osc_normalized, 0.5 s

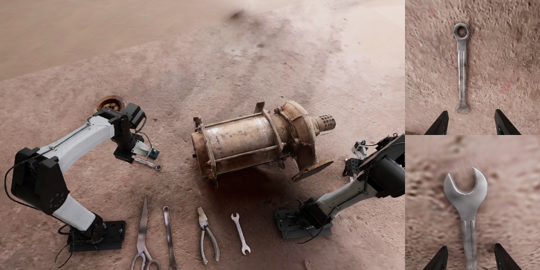R 153 -631 13, 0 0 -100, -29 -96 0, 55. L 261 249 97, -1 4 -100, -93 38 2, 56. Camera -109 -7 864, 50 -2 -86, -6 -100 -1

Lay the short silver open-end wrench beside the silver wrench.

[0.000, 0.001, 0.000, 0.000, 0.000, 0.000, -0.20, 0.053, 0.021, -0.013, -0.005, 0.010, -0.056, -0.20]
